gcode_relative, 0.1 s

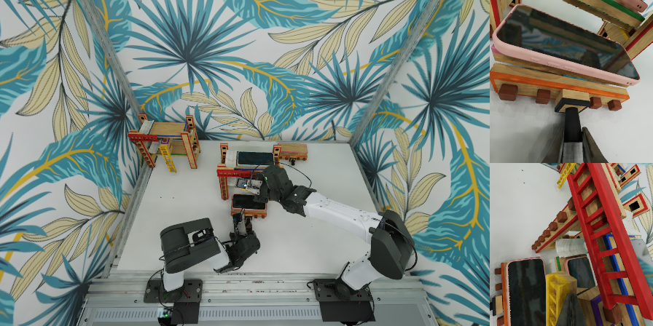R 337 30 198, 60 57 -56, 78 -25 58, 0. L 240 35 20, 86 -25 -45, -8 -93 37, 18. Camera -114 65 896, 62 -2 -78, -1 -100 2

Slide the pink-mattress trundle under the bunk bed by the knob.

T2 G91 G1 X6.9 Y0.1 Z-0.5 A0.1 B0.0 C0.2 S0.0
